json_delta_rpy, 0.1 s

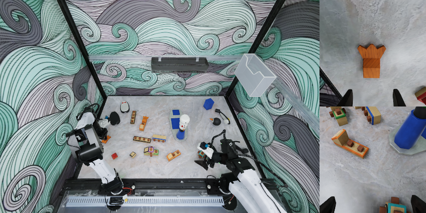R 159 -177 84, 40 66 -64, 86 -52 0, 95. L 281 453 67, -1 3 -100, -29 -96 -2, 51. Camera -138 68 869, 66 -1 -75, 0 -100 0

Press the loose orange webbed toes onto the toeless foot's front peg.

{"left": {"position": {"x": -0.1, "y": 0.8, "z": -2.0}, "rotation": {"roll": 0.0, "pitch": 0.0, "yaw": 0.1}, "grip": 0.53}}
